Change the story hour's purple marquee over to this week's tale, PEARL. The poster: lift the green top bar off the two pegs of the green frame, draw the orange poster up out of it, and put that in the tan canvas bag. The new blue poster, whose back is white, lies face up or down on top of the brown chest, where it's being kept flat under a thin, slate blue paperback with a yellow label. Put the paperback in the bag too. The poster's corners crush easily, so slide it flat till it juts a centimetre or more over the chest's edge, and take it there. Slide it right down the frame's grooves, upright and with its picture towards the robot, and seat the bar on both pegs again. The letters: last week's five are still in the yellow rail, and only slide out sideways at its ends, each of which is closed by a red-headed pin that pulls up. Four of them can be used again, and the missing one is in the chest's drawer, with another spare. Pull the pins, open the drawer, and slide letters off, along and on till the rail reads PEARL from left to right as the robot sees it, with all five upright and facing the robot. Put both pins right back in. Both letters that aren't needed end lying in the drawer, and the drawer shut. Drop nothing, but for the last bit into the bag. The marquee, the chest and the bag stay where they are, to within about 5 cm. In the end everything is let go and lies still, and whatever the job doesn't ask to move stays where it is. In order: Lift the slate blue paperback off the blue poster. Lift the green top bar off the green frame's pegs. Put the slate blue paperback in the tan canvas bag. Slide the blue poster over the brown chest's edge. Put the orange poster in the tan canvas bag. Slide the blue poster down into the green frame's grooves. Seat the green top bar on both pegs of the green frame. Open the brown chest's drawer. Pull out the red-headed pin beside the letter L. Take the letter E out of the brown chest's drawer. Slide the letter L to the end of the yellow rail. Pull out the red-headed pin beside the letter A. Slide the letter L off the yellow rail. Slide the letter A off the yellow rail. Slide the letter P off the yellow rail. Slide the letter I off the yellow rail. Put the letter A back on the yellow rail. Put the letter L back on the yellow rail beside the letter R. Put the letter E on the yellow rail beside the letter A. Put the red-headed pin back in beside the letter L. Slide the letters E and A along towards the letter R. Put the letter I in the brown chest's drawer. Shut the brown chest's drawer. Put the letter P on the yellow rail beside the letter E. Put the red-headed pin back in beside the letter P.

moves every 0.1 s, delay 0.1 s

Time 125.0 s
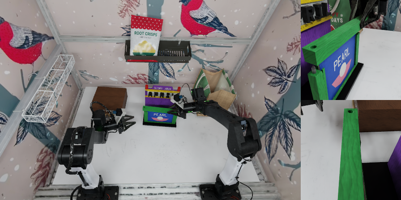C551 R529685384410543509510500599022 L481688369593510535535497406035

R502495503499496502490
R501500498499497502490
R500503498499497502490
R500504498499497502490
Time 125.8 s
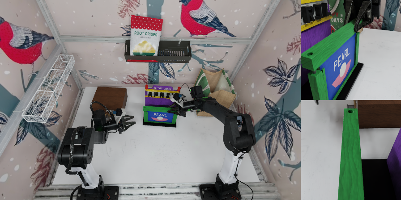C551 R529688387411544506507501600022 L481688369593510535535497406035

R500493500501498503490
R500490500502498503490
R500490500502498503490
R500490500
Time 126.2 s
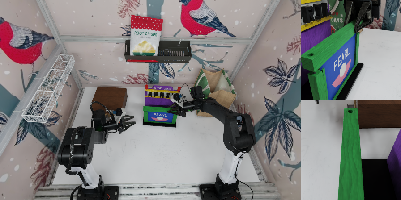C551 R529688387410544506507501600022 L481688369593510535535497406035

R500490501
R500490500
R500490501
R500490501
R500491501
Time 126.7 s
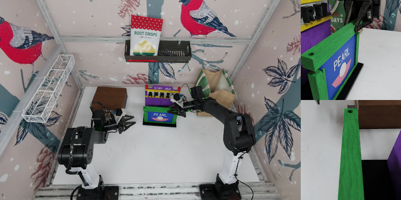C551 R529688387410543505506501600022 L481688369593510535535497406035

R500492501
R500495500
R500498499
hold
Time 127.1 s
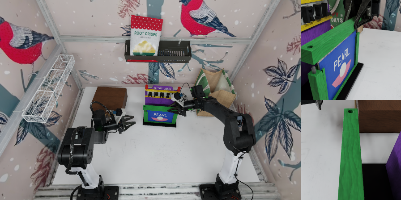C551 R529686387409542505505500600022 L481688369593510535535497406035

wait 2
R501500499500501499490
R501501498499500499490
R501501500
R502501501501500499490
R502501503
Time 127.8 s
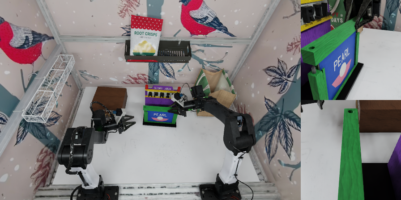C551 R529686386409542504505501600022 L481688369593510535535497406035

R503503503
R503504504501500498490
R502504504
R502506504
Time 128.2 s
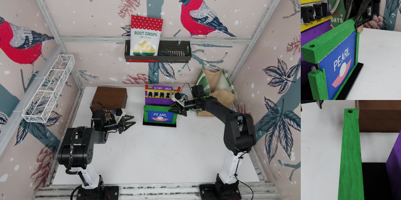C551 R530686387409542505505499600022 L481688369593510535535497406035

R502509504
R502509505500501499490
R501506506502501499490
R501509504501501499490
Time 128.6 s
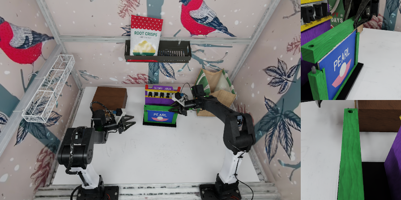C551 R530686388409542505505499600022 L481688369593510535535497406035

R501513502
R501514501
R501517500
R501519499
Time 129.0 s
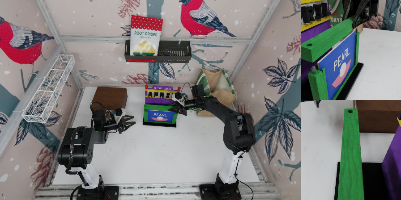C551 R530686388409542506505497600022 L481688369593510535535497406035

R501520499
R501520500
R501520499497501498490
R501521498496501498490
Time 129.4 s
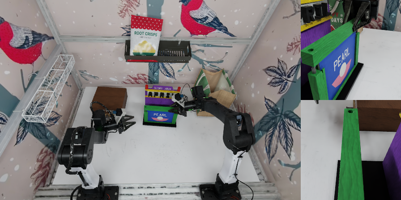C551 R530688388409542506505497600022 L481688369593510535535497406035

R501519498496501498490
R501516498497501498490
R501516498497501498490
R501515499497501498490
R501515499497501498490
R501515499497501498490
R501515499497501498490
R501515499497501498490
R501515499497501498490
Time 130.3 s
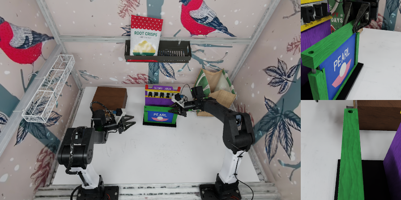C551 R530689388409541505505497600022 L481688369593510535535497406035

R501515499497501498490
R501514499497501497490
R501514499496501497490
R502514500496501497490
